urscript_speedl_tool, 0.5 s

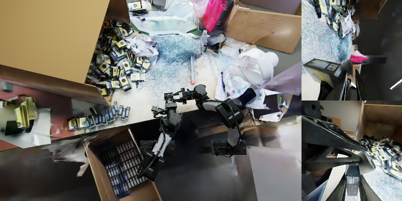R 126 1299 361, -99 2 -12, -12 -16 98, 22. L 110 1250 360, -11 12 99, 0 -99 12, 17. Camera 1437, 0 97 26, 100 0 0

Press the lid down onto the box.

speedl(in_tool([0.000, -0.001, -0.001, 0.00, 0.00, 0.00]), a=5) # right
rq_move(199) # right
speedl(in_tool([-0.003, 0.011, -0.042, 0.25, -0.01, -0.02]), a=5) # left
rq_move(206) # left
